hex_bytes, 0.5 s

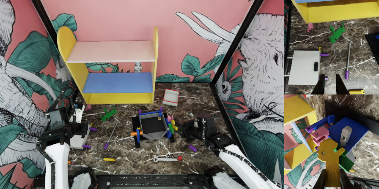R 188 709 354, -57 62 54, 10 70 -70, 21. L -300 655 350, 6 76 64, 99 0 -10, 18. Camera 878, 0 77 64, 100 0 0

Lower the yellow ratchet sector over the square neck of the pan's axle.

80C80E80C800800800FFF800800800800800800D1D
